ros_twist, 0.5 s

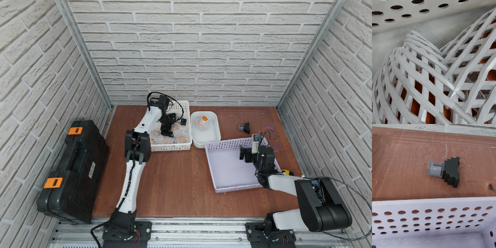R 371 -282 91, 90 -1 -43, 3 -100 7, 93. L 525 136 39, 13 -36 -92, -97 13 -19, 92. Camera -130 58 897, 63 0 -78, 1 -100 0

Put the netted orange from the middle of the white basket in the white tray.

right_twist: {linear: {x: 0.000, y: 0.000, z: 0.000}, angular: {x: 0.00, y: 0.00, z: 0.00}}
right_gripper: {position: 0.093}
left_twist: {linear: {x: 0.001, y: -0.001, z: 0.000}, angular: {x: 0.00, y: 0.00, z: 0.00}}
left_gripper: {position: 0.093}
